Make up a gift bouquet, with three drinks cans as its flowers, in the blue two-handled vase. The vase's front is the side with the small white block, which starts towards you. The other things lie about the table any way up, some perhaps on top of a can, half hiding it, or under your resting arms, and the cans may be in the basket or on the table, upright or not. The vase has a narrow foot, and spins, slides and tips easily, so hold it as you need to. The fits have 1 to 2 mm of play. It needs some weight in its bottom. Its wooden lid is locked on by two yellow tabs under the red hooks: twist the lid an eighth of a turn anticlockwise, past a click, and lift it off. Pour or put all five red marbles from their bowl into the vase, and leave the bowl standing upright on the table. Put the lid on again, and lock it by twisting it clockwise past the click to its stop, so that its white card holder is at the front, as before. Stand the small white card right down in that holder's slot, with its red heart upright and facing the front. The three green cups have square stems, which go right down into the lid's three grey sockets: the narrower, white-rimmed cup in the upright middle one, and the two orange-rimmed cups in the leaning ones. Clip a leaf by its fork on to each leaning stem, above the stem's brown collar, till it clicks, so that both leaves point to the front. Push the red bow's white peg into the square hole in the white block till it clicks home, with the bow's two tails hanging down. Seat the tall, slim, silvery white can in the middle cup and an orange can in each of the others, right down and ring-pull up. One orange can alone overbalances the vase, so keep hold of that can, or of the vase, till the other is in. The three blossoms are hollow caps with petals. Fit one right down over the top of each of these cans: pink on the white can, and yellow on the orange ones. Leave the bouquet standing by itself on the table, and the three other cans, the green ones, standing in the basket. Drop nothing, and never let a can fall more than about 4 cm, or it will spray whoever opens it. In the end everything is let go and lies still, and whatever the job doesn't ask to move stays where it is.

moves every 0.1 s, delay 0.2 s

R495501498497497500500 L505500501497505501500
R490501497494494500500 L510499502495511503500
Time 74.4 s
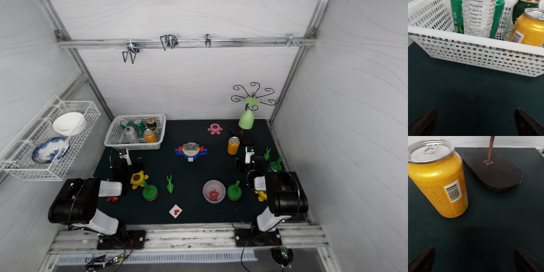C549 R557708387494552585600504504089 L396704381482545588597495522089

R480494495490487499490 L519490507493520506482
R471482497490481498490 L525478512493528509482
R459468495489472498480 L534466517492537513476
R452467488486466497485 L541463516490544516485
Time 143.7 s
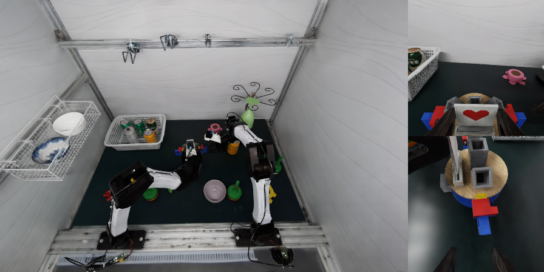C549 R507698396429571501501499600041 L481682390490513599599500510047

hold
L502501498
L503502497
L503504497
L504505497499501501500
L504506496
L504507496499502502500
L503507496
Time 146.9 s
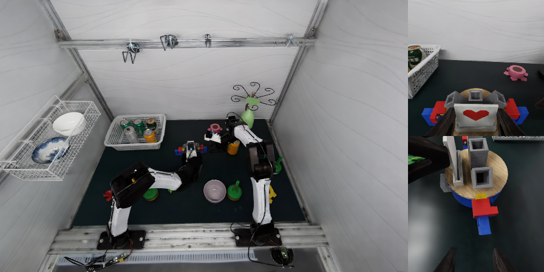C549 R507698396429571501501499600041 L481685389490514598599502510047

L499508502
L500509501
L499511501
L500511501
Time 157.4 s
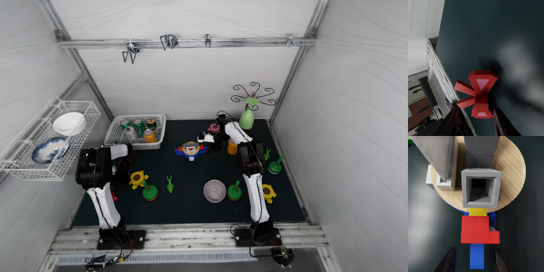C549 R501705398440580494490500599041 L380713334455568442548573549040

R495505499 L495506506508502501500
R496505499 L496505506508501500500
R496503500 L496504505507501500500
R497503500 L496503504507501500500
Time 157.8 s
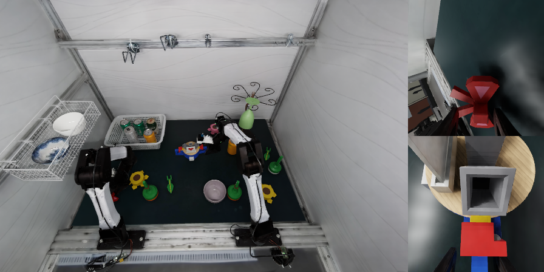C549 R499706398440580493490501599041 L379714333455568442548573549040

R497503499 L497503505507501500500
R498499500500501500500 L499504506507500500500
R498496501501500500500 L501506506507498500500
R498496500 L501506506507499500500
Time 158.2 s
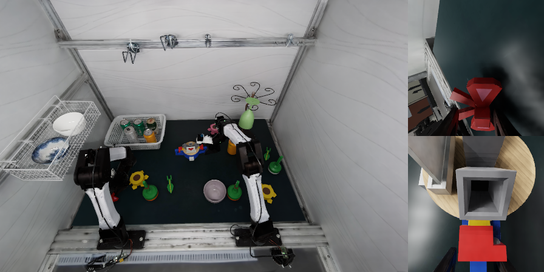C549 R499707398440580494490500599041 L379715332455568442548573549040

R498496502 L501506506507499500500
R498497501501500500460 L501506506507499500460
R498497501501500500460 L501506506507499500460
R498497501501500500481 L501506506507499500484
R498497501501500500489 L501504506506499500484
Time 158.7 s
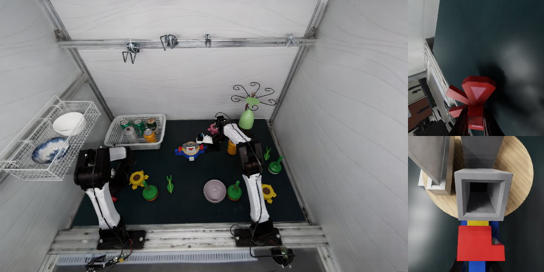C549 R499706398440580494490500599012 L379715332455569442548573550016

R498497501501500500489 L501503505505499499484
R498498501501500500489 L501503505504499499490
R498497501 L501503504504499499490
R499496501 L501503504
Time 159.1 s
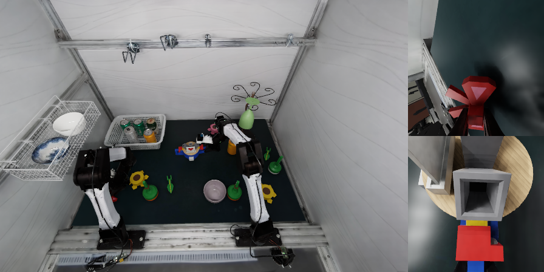C549 R499706398440580494490500599012 L379715333455570444547571552016

R499496501 L501503503
R499497501 L501503503
R499497501 L501503503
R499497501 L501503503
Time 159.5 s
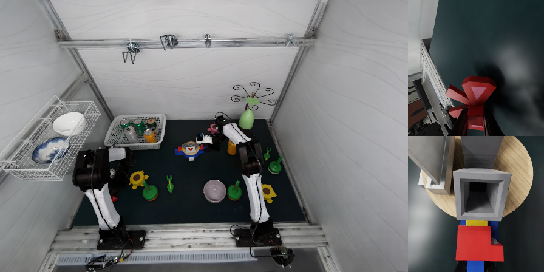C549 R499706398440580494490500599012 L379715333456571445547570553016

R499497501 L501503503
R499497501 L501502503
R499497501 L501502503
R499497501 L500502503
R499497501 L500502503
R499497500 L500502502
R499497500 L500502503
R499498500 L500502503
R500498500 L500502502
R500498500 L500502502
R500498500 L500502502
R500498500 L500502502
R500498500 L500502503
R500498500 L500502502
R499498500 L500502502
R499498500 L500502502
L500502502
L500502502
L500502502
L500502502
L500502502
L500496504
L500490506
L500481508503503504490
L500472509504506507490
L501463509507512513490
L500456510509516519490
L501450516514521525490
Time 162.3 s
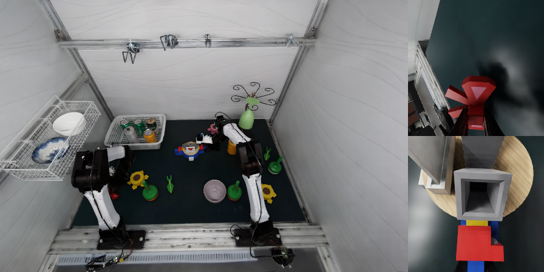C549 R499706398440580494490500599012 L380713337454576453547565559016

L500448520518523528490
L507445528526524530490
L512441535533524530490
L521437538540522527490
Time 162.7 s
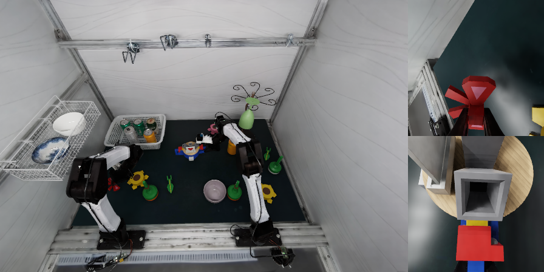C549 R499706398440580494490500599012 L385700346434573484549559564016

L527435539544519524490
L534434537548515518490
L539433534551512514490
L545433528553509506490
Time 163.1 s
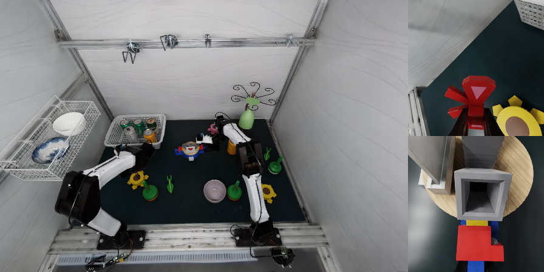C549 R499706398440580494490500599012 L396685359425558531557535574016

L548433523554507500490
L553434517555505492490
L556437512555503485490
L560444508553502477490
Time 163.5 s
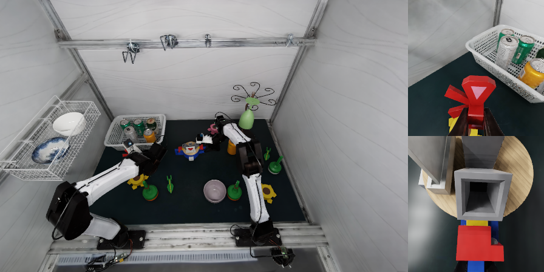C549 R499706398440580494490500599012 L415668369434536566568493573016

L562451504551501470490
L565463501546502464490
L567476500542503461490
L568497499535505461490
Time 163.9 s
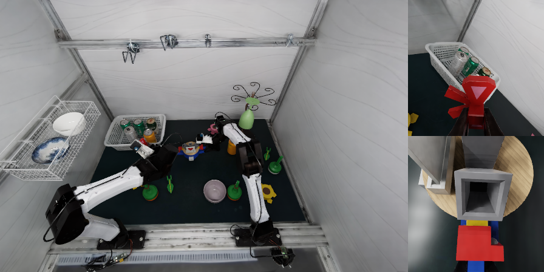C549 R499706398440580494490500599012 L438654372449515585563440549016

L567510498530506461490
L562523498525508463490
L557531497521509464490
L547540496516509469490
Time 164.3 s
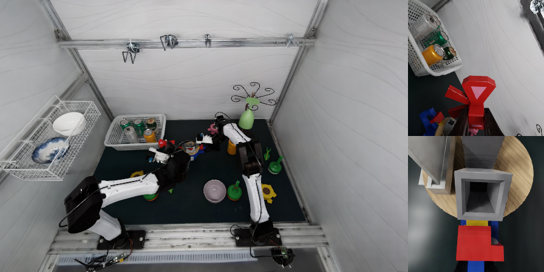C549 R499706398440580494490500599012 L462658374464505593539410520016

L543544496513510473490
L534546495509510478490
L529548494507510482490
L522547493505510486490
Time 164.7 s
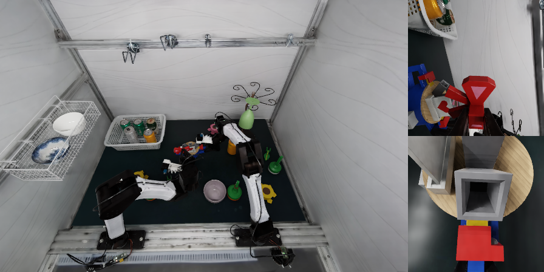C549 R499706398440580494490500599012 L476673373474500596517401505016

L518546492504510488490
L514545492503509491490
L511544492502509493490
L508539495501508495490
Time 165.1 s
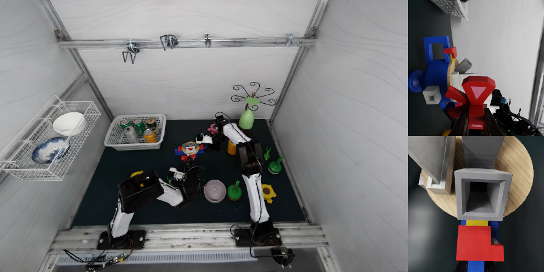C549 R499706398440580494490500599012 L481688372483499599505400500016

L505536498500507497490
L503528502500504498490
L500524504
L498517506
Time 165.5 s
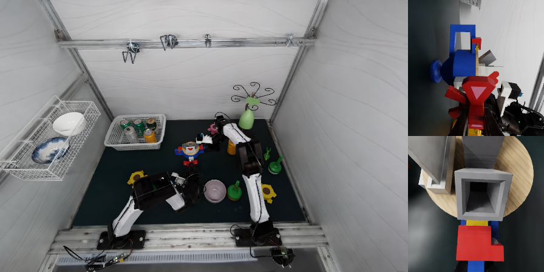C549 R499706398440580494490500599012 L483699371490499600501400499016

L498511509
L499507506
L501507503
L501508501498500503490
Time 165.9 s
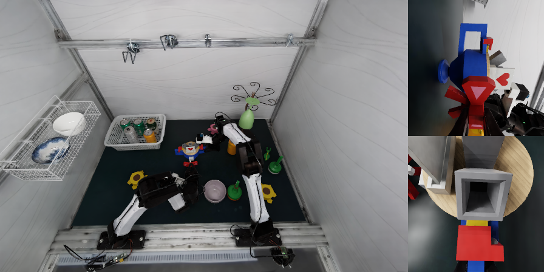C549 R499706398440580494490500599012 L482701374491498600499400498016

L501509500498500503490
L501509500498499503490
L501509500498499503490
L500508500498499503490
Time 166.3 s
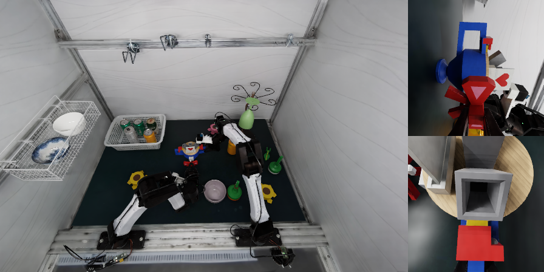C549 R499706398440580494490500599012 L482701374492498600498400498016

L499505500499499503490
L499502499
hold
hold
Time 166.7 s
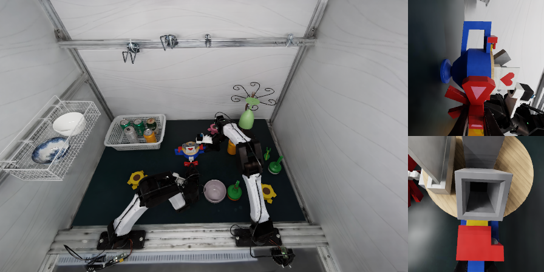C549 R499706398440580494490500599012 L482703374492499600501400500016

hold
hold
L500499501
L501499501
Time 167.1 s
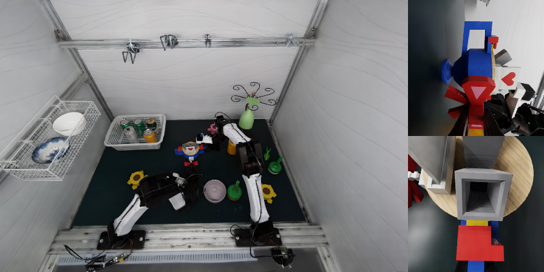C549 R499706398440580494490500599012 L482704374492500600502400500016

L501499502500500499490
L501500503
L501500503500499499490
L501500504
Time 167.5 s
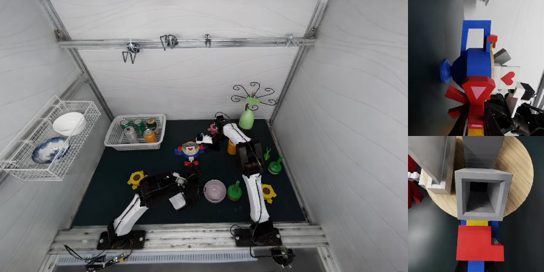C549 R499706398440580494490500599012 L483703374491499600502400499016

L500501503
L498502502
L498503501
L498502502
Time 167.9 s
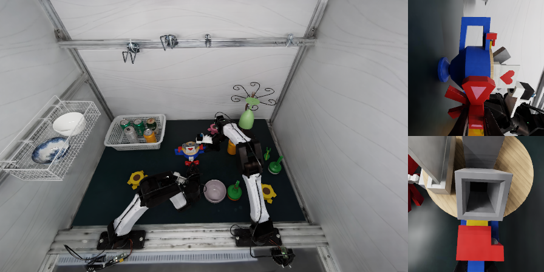C549 R499706398440580494490500599012 L484703375491499600501400499016

L498502502
L498501501
hold
hold
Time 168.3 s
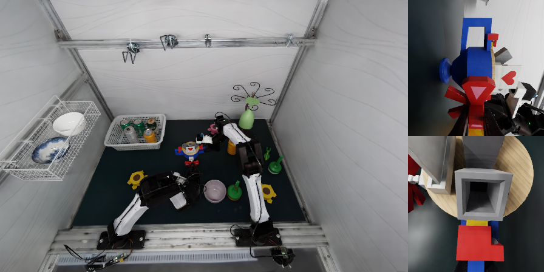C549 R499706398440580494490500599012 L483703375491499600501400499016

hold
L500500501
L500500503501500499490
L500500504
